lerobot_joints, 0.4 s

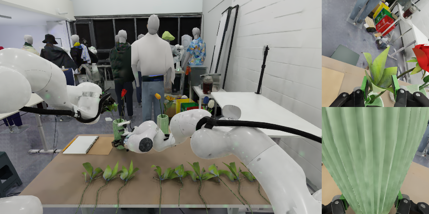R joints 32 63 18 -54 -133 169 121, 676 242 44, 75 56 -35, 60 -80 0, 73. L joints 13 3 -28 -116 -95 173 54, 706 279 254, 80 -36 -47, 5 -75 66, 43. Camera -304 -32 606, 94 1 -33, 1 -100 -1
{"right_j1.pos": 31.5, "right_j2.pos": 63.4, "right_j3.pos": 18.1, "right_j4.pos": -54.2, "right_j5.pos": -132.9, "right_j6.pos": 169.0, "right_j7.pos": 120.9, "right_grip.pos": 88, "left_j1.pos": 13.3, "left_j2.pos": 3.1, "left_j3.pos": -28.0, "left_j4.pos": -116.0, "left_j5.pos": -95.2, "left_j6.pos": 172.8, "left_j7.pos": 54.3, "left_grip.pos": 52}

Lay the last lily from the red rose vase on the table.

{"right_j1.pos": 31.5, "right_j2.pos": 63.4, "right_j3.pos": 18.1, "right_j4.pos": -54.2, "right_j5.pos": -132.9, "right_j6.pos": 169.0, "right_j7.pos": 120.9, "right_grip.pos": 39, "left_j1.pos": 13.6, "left_j2.pos": 1.7, "left_j3.pos": -27.6, "left_j4.pos": -115.6, "left_j5.pos": -82.8, "left_j6.pos": 171.9, "left_j7.pos": 41.6, "left_grip.pos": 4}
